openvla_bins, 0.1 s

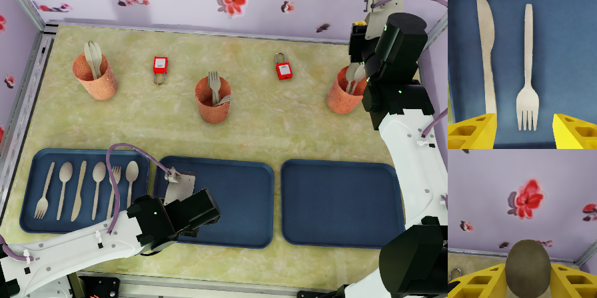R 304 -252 710, 16 -74 65, 97 1 -23, 31. L -99 145 803, 4 1 100, 99 13 -4, 43. Camera 879, 1 -34 -94

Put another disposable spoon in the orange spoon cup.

131 128 131 132 126 130 0 128 128 128 128 128 128 115
